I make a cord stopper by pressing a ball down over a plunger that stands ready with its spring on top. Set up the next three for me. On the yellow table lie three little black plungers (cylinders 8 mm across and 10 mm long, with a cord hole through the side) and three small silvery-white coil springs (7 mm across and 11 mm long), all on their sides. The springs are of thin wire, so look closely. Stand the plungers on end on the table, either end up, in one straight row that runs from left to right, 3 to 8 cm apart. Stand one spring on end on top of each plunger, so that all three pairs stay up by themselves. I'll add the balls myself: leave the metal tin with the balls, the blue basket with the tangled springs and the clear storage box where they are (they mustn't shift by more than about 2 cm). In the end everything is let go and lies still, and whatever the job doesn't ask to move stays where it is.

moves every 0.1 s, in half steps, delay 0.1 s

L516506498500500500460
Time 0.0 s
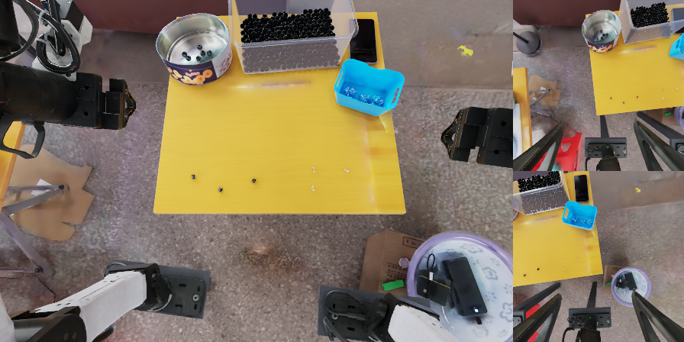C571 R579605294505590544599502485092 L442603310507588547599499487092

L532512496498502499460
L562534492494508499460
L580546491489510500474
L586560487484514502486
L581564489483514504500
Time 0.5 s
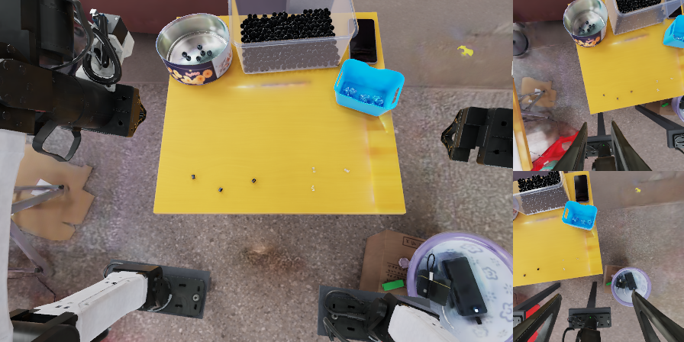C571 R579605294505590544599502485092 L456611308512591539597498475027

L575574493481516505500
L574582495478518506500
L572588494477518508500
L570590493478520510500
L569590492480520511500
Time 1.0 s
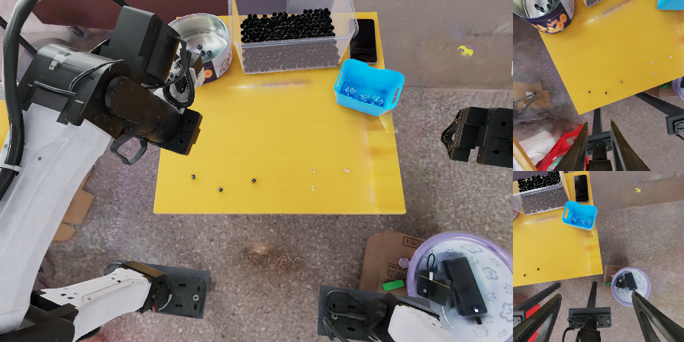C571 R579605294505590544599502485092 L472627305513597522591498458027

L567592491479520513500
L565594491479522513500
L562596492479522513500
L558596492479524515500
L556596491478528517500
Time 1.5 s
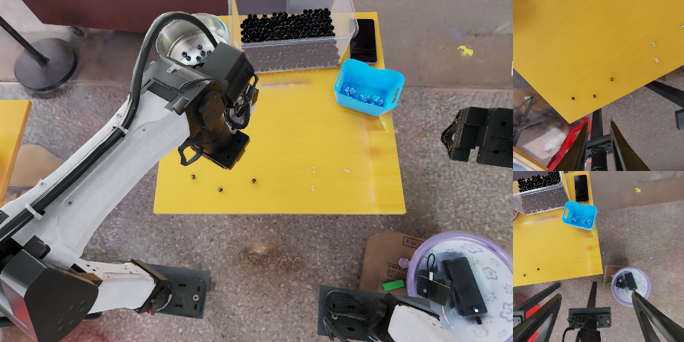C571 R579605294505590544599502485092 L485646304506600505583498444027

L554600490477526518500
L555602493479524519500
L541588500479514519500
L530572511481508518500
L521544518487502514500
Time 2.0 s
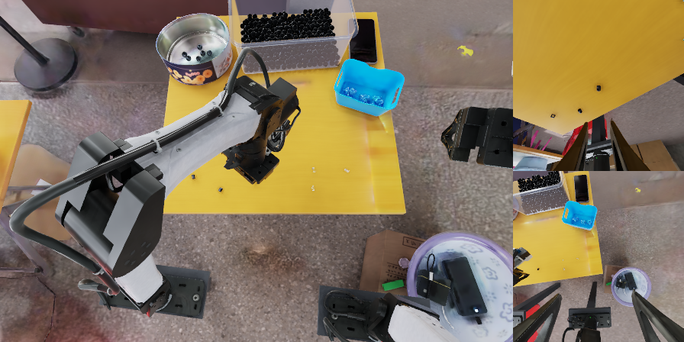C571 R579605294505590544599502485092 L494668301490598485575497434027

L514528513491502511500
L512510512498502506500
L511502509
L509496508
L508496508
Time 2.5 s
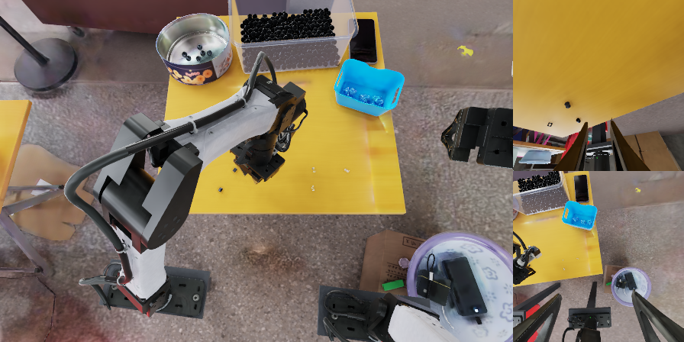C571 R579605294505590544599502485092 L494671302486597480575498433027

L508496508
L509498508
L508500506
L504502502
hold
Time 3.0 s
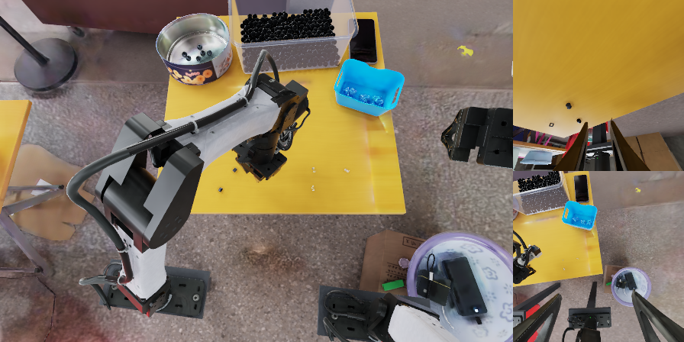C571 R579605294505590544599502485092 L495671303485597482574498433027

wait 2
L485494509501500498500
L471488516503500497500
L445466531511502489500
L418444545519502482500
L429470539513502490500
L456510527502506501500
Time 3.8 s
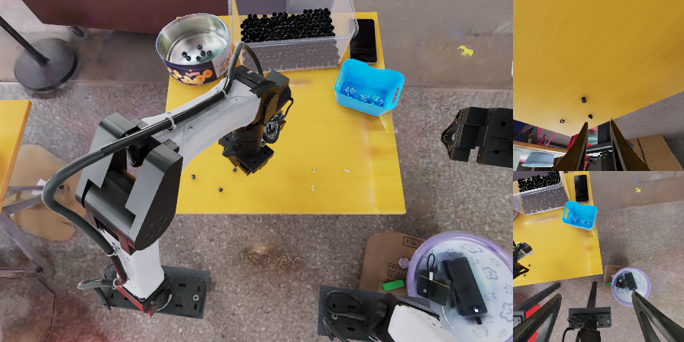C571 R579605294505590544599502485092 L487667308489598485574498433027

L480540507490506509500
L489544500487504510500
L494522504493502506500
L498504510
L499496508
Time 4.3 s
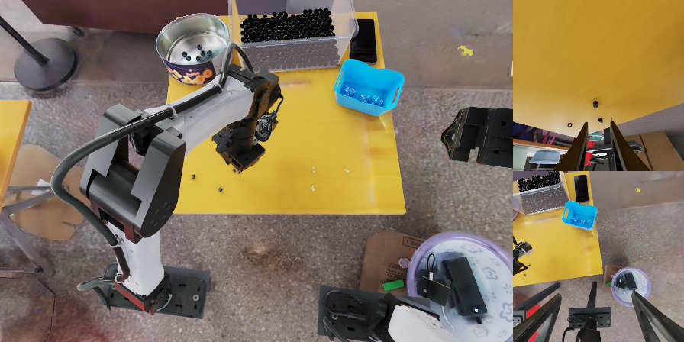C571 R579605294505590544599502485092 L484672310485597481573498431027

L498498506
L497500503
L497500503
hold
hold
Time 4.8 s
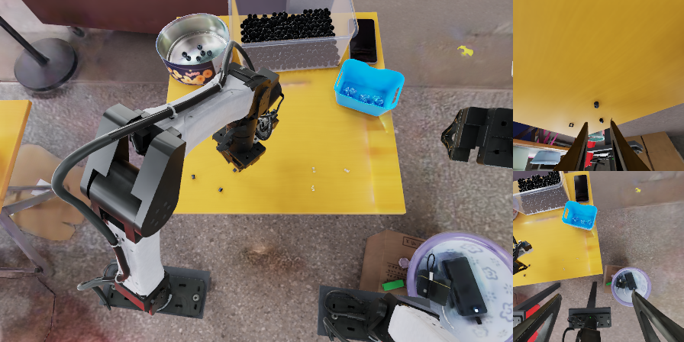C571 R579605294505590544599502485092 L484672310485597482572498431027

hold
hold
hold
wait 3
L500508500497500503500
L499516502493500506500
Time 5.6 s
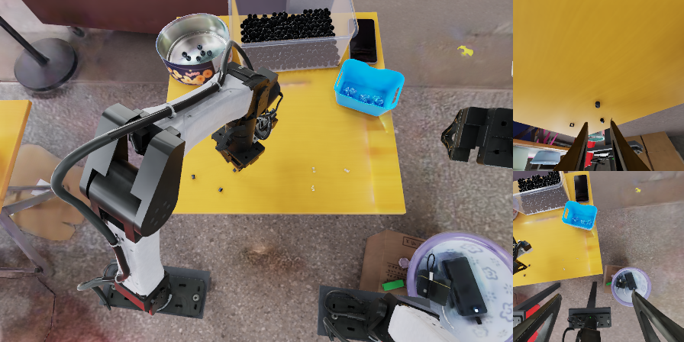C571 R579605294505590544599502485092 L484672310485597481572498431027

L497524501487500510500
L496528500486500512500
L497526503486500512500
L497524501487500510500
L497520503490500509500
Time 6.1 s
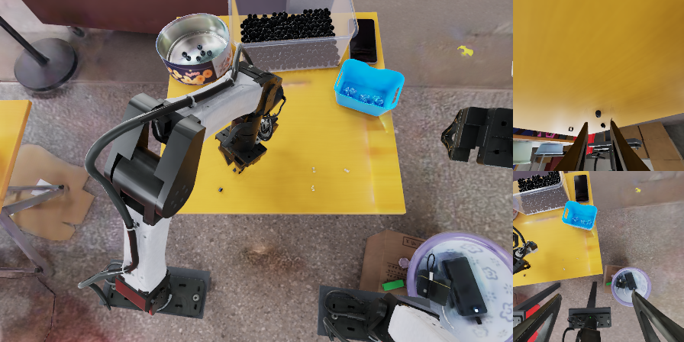C571 R579605294505590544599502485092 L484677310478594472573497431027

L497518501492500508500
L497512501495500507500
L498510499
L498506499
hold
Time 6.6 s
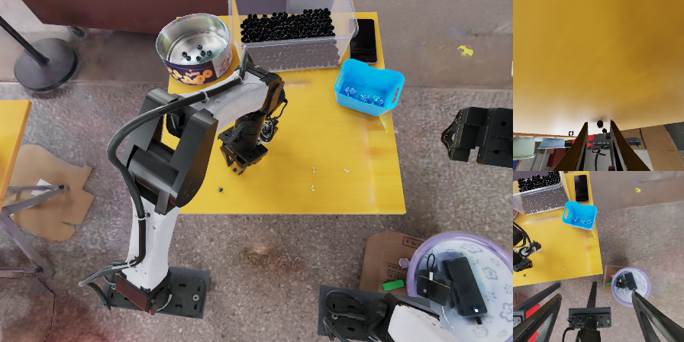C571 R579605294505590544599502485092 L483680311474591468572496431027

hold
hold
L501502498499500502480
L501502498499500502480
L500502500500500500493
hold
